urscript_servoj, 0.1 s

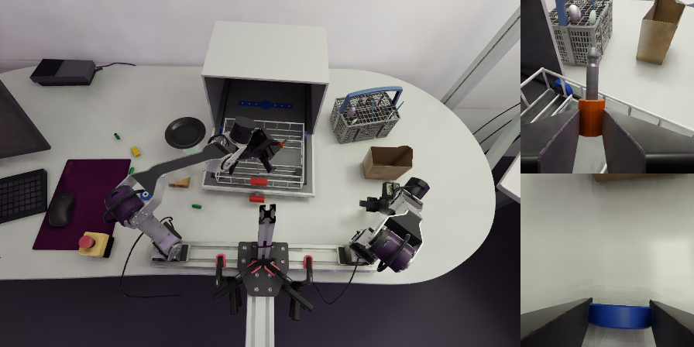R joints -42 68 18 -18 -15 -33, 182 -399 27, 43 -5 -90, -11 -99 1, 40. L joints -41 90 55 1 14 15, 308 -42 199, 46 -71 -52, -87 -47 -13, 16. Camera -188 14 920, 48 0 -88, 2 -100 1
servoj([-0.7307, 1.1900, 0.3135, -0.3209, -0.2565, -0.5717]) # right
rq_move(142) # right
servoj([-0.7192, 1.5647, 0.9633, 0.0195, 0.2528, 0.2585]) # left
rq_move(208) # left

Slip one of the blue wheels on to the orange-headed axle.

servoj([-0.7302, 1.1900, 0.3123, -0.3167, -0.2565, -0.5717]) # right
rq_move(255) # right
rq_move(255) # left
